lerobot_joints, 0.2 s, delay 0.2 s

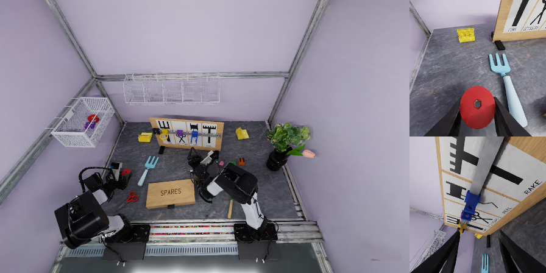R joints 51 116 42 75 40 68, 377 -10 146, 98 19 3, 10 -35 -93, 62. L joints 40 76 18 12 45 36, 287 383 63, 83 -22 -51, -26 -97 0, 47. Camera -120 -66 886, 63 0 -77, -1 -100 -1
{"right_j1.pos": 51.5, "right_j2.pos": 115.7, "right_j3.pos": 42.3, "right_j4.pos": 75.5, "right_j5.pos": 39.8, "right_j6.pos": 67.6, "right_grip.pos": 67, "left_j1.pos": 40.0, "left_j2.pos": 75.9, "left_j3.pos": 18.3, "left_j4.pos": 12.2, "left_j5.pos": 44.5, "left_j6.pos": 35.6, "left_grip.pos": 51}

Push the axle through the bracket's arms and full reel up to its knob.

{"right_j1.pos": 46.3, "right_j2.pos": 110.0, "right_j3.pos": 34.3, "right_j4.pos": 78.0, "right_j5.pos": 17.8, "right_j6.pos": 52.7, "right_grip.pos": 67, "left_j1.pos": 40.0, "left_j2.pos": 75.9, "left_j3.pos": 18.3, "left_j4.pos": 12.2, "left_j5.pos": 44.5, "left_j6.pos": 35.6, "left_grip.pos": 44}
